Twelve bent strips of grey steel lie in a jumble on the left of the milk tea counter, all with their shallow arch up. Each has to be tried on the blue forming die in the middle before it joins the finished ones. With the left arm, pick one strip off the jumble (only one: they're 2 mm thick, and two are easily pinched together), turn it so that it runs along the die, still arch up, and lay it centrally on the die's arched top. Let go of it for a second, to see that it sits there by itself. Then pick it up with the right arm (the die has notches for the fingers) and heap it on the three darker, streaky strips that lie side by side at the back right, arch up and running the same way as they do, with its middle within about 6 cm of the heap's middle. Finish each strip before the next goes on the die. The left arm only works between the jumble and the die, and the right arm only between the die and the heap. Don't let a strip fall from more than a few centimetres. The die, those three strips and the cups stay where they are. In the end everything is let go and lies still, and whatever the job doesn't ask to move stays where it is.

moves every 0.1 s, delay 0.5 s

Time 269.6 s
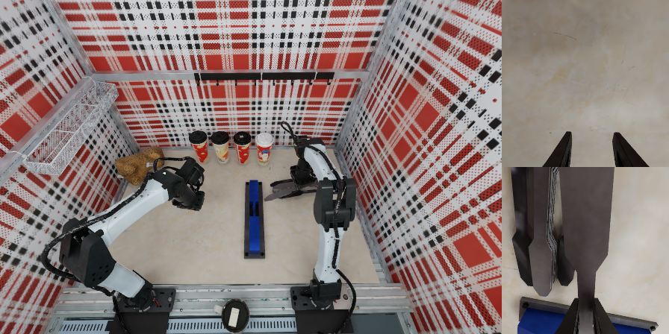C550 R548693382500600499531499405014 L442684355505596528598500483038

hold
hold
hold
hold
hold
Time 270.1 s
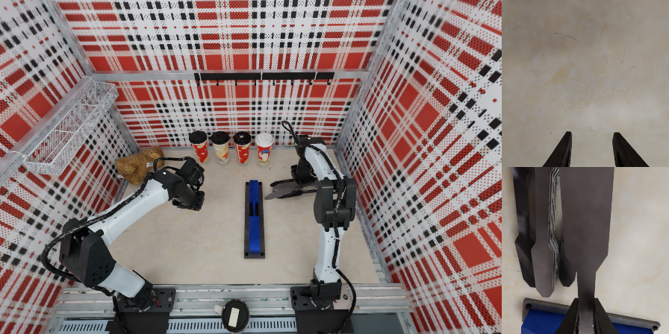C550 R548693383500600499529499404014 L442684355505596528598500483038

hold
R508500508499503501490
R517501517498506501490
R525504524498508501490
R528507523496509501490
R524512518495509501490
R519517517495509502490
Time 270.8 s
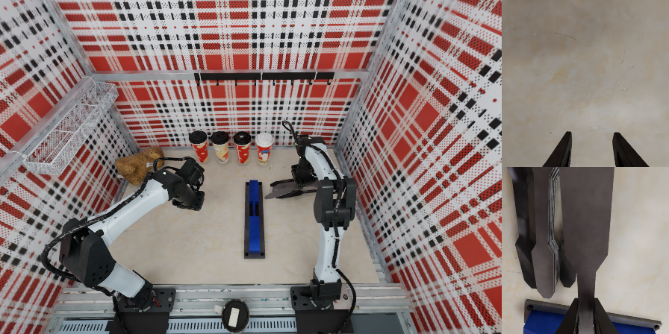C550 R549693383500600499528499404014 L442684355505596528598500483038

R512523511495506502490
R506527509496504502490
R501526505496502501490
R498522506
R497512506
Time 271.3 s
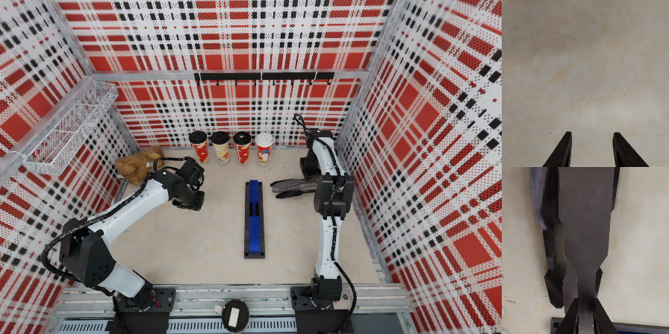C550 R560696396500600498515498401014 L442684355505596528598500483038

R497505505
R497501505
R497502504
R497502504
R497502503
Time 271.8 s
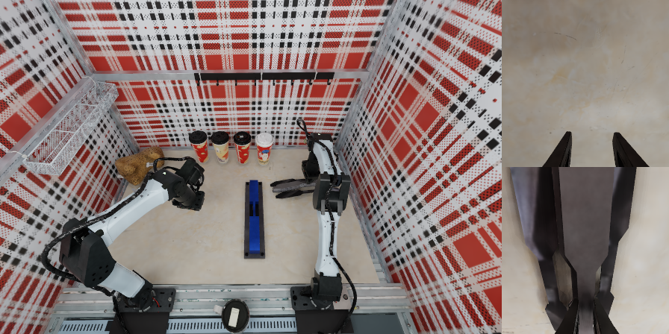C550 R563706398499600492511492401014 L442684355505596528598500483038

R497502503
R498502501
R498502500
R499502499
R499501498499500501521
R500500498499500501521
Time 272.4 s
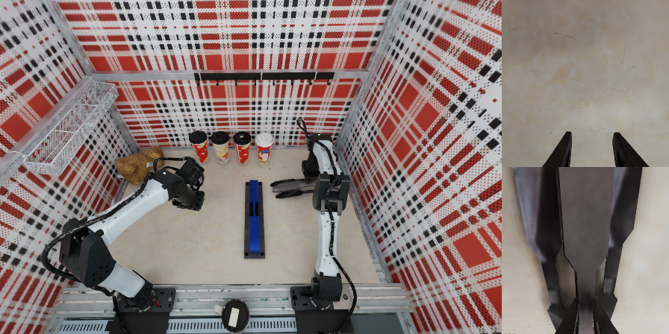C550 R563706399499600494511494401014 L442684355505596528598500483038

R500487498502499500517
R500476498504497499500
R500463493505489497500
R500450488506482494500
R501447483505479493500
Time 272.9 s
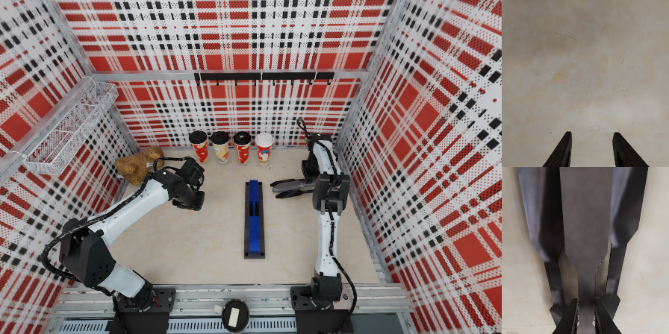C550 R562706400498600495511495401033 L442684355505596528598500483038

R501451481504479492500
R500465481501482493500
R501476482500485494500
R502481485500488495500
R501481487501489495500
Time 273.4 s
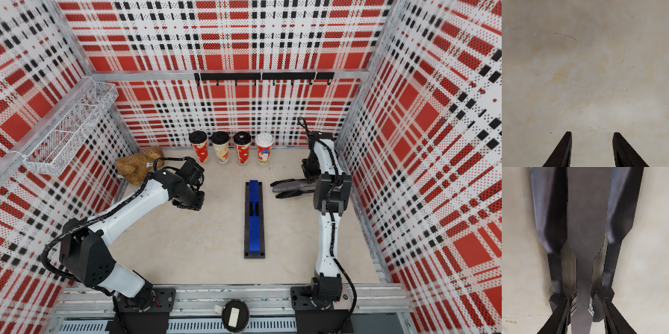C550 R563698398500600499520499402033 L442684355505596528598500483038

R501478491503490495500
R500477492504491495500
R501478493505491496500
R501479493505491496500
R501481496505493496500
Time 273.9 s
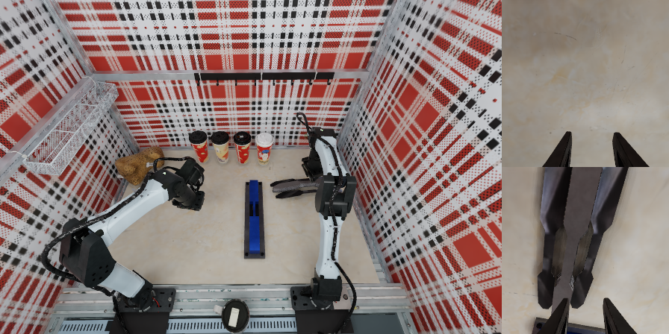C550 R562692393504600498535497406033 L442684355505596528598500483038

R501482500505495496500
R501485501505496497500
R501486501504497497500
R501486501504497497500
R501485500504497497500
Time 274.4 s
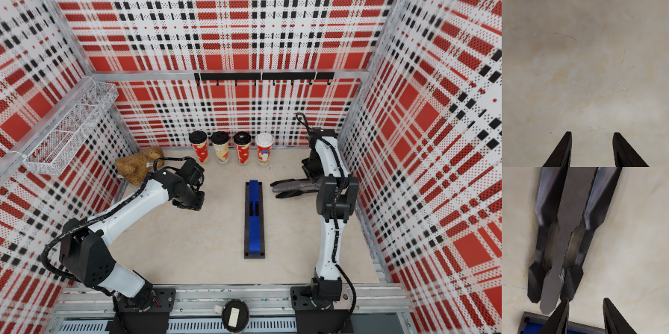C550 R562689389506600498542496409033 L442684355505596528598500483038

R501486500504497498500
R501489500503498499500
R501496500
R500502500
R500504501
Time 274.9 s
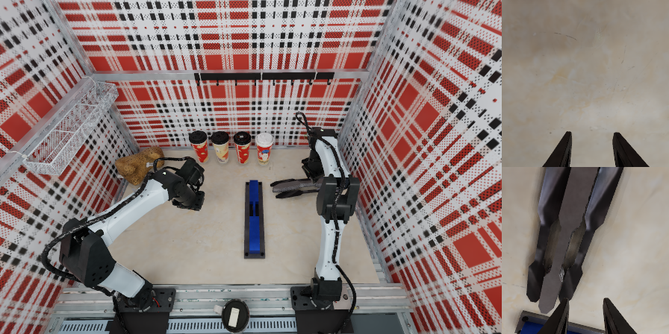C550 R562688389508600500544497410033 L442684355505596528598500483038

R500504500
R500504501
R500504501
R500504500
R500504500
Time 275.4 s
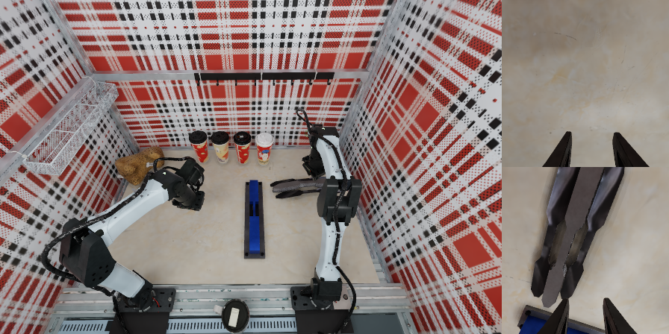C550 R562685390509600504545499411033 L442684355505596528598500483038

R500504500
R500503500
R500503500
R500503500
R500503500
R500503500
R500502500
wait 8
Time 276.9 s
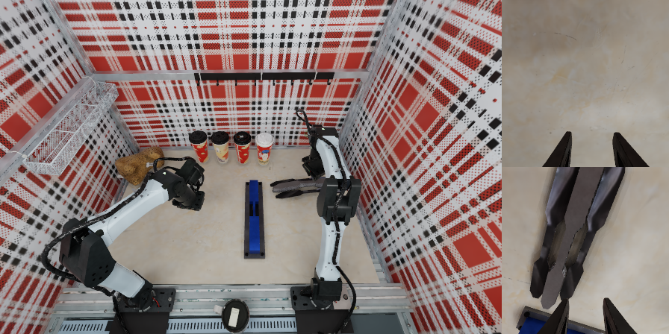C550 R562685390509600503545499411033 L442684355505596528598500483038

hold
hold
hold
hold
hold
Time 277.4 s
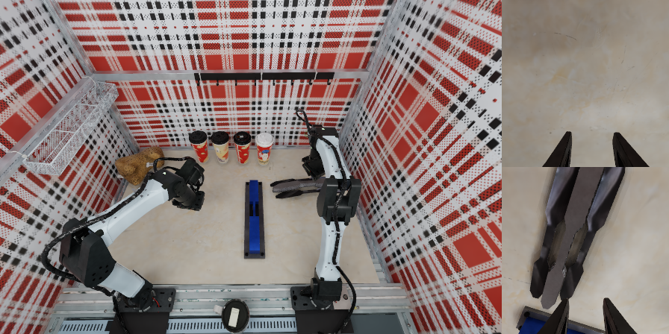C550 R562685390509600503545499411033 L442684355505596528598500483038

hold
hold
hold
hold
hold
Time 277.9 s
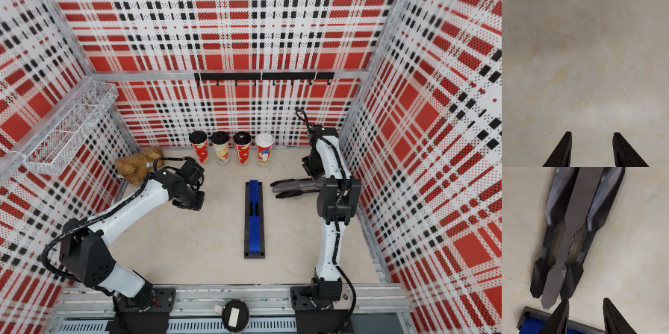C550 R562685390509600503545499411033 L442684355505596528598500483038

done
